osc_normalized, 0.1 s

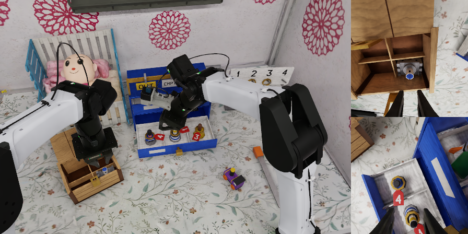R 418 -60 105, 27 46 -85, 91 -40 7, 43. L 309 130 102, -2 0 -100, 25 -97 -1, 21. Camera -119 2 745, 65 -12 -76, -18 -98 0

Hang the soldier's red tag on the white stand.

[-0.014, 0.011, -0.017, 0.000, 0.000, 0.000, 0.05, 0.000, 0.000, 0.000, 0.000, 0.000, 0.000, 0.54]
